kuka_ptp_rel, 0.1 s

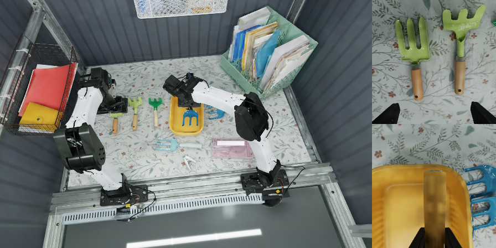R joints 46 122 104 -60 28 52, 376 -29 105, 47 -18 -87, -19 -98 11, 19. L joints 3 97 80 -61 0 6, 352 319 127, 21 -1 -98, -6 -100 0, 81. Camera -163 38 922, 46 -3 -89, -10 -99 -2

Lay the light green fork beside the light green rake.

R: PTP_REL {A1 -0.02, A2 0.00, A3 -0.11, A4 0.12, A5 -0.01, A6 -0.03}
R: GRIP(0.0)
L: PTP_REL {A1 -0.03, A2 -0.06, A3 -0.12, A4 0.12, A5 0.08, A6 0.03}
L: GRIP(90.0)
